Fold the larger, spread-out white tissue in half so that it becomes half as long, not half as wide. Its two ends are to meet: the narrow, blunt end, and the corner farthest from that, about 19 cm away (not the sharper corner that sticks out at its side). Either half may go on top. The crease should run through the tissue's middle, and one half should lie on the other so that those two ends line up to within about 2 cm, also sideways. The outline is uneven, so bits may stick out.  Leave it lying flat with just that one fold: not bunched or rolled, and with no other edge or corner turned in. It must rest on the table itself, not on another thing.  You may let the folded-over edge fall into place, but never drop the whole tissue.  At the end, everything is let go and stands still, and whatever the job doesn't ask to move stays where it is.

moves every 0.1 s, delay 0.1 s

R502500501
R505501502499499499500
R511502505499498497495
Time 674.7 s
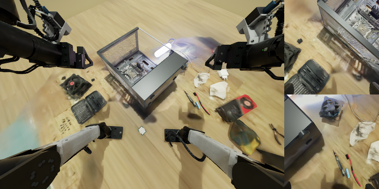C570 R572561304504586550600498495094 L436564307503589545600500495094

R517504507498496496495
R527506511497494493490
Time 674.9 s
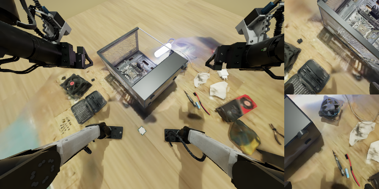C570 R574562304504587549600498496091 L436564307503589545600500495094

R533506514497492492492
R537505517498490491488
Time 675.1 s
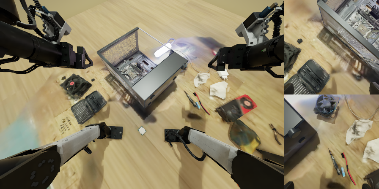C570 R578565305506589545600495497085 L436564307503589545600500495094

R540504519499489490491
R533501517500489491495
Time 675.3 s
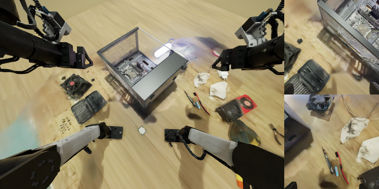C570 R584568307508591542600492500077 L436564307503589545600500495094

R533502518500489491491
R536504518500488491492
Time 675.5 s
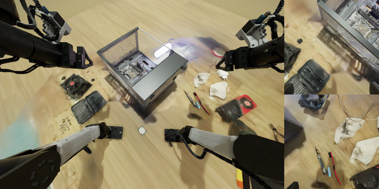C570 R589570309509591540599489504072 L436564307503589545600500495094

R536504518500489491500
R538508518500490491491
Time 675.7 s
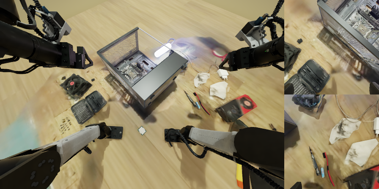C570 R595572311510592538599486508067 L436564307503589545600500495094

R539509518500489491491
R540509517499490491495
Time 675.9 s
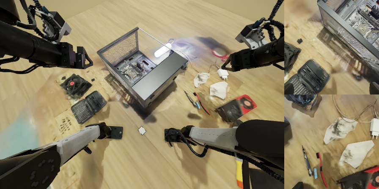C570 R600575312511593536598484513061 L436564307503589545600500495094

R542511518499490491491
R542512518498490491491
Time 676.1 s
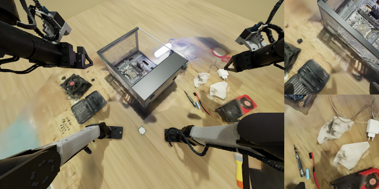C570 R605578314512593535597482517056 L436564307503589545600500495094

R543514516498490491495
R544515515498490491491
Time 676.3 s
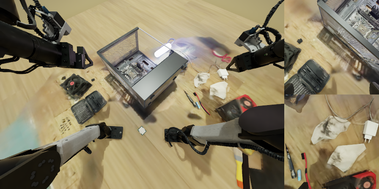C570 R611582317512594533596480521050 L436564307503589545600500495094

R544517513497490491491
R544518513497490491500
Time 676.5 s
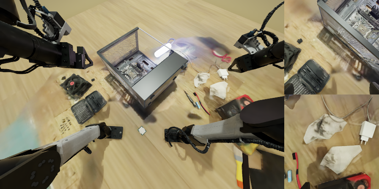C570 R616585318512594532594479526044 L436564307503589545600500495094

R533511511498492493500
R533512510498493493492
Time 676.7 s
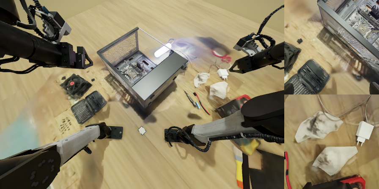C570 R622589320513594530593477530042 L436564307503589545600500495094

R535514509497492493492
R541519510496492493495
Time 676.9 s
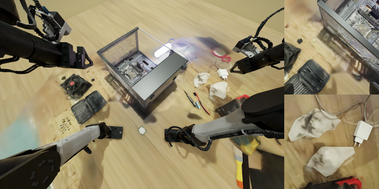C570 R625592321514595529591476533036 L436564307503589545600500495094

R534517507497494494500
R533520506496494494492
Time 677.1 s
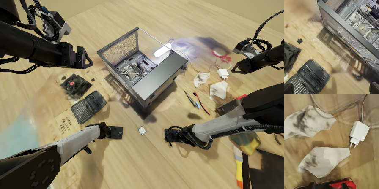C570 R631595323515595528590475537034 L436564307503589545600500495094

R533520506496493494492
R537522508496492494500
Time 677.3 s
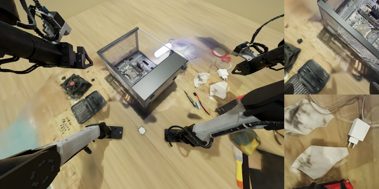C570 R634599323515595526588475540028 L436564307503589545600500495094

R540528507495492494500
R540531505494492495500
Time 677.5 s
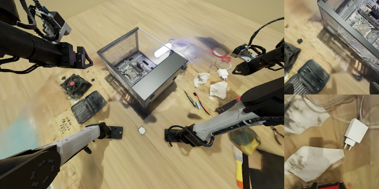C570 R639603325516595525586474543026 L436564307503589545600500495094

R533525504495493495500
R532525504495492495500
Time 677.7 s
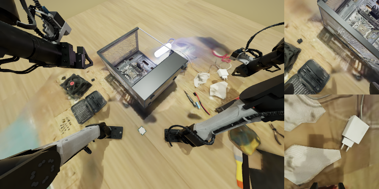C570 R644608325516596523585475547026 L436564307503589545600500495094

R531525503495492496500
R526518503496494496500
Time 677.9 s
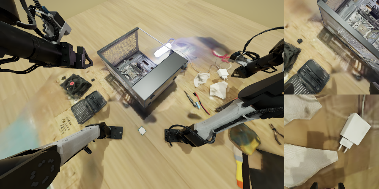C570 R647612326516596522583475550026 L436564307503589545600500495094

R524521499496495497500
R520520497495495498500
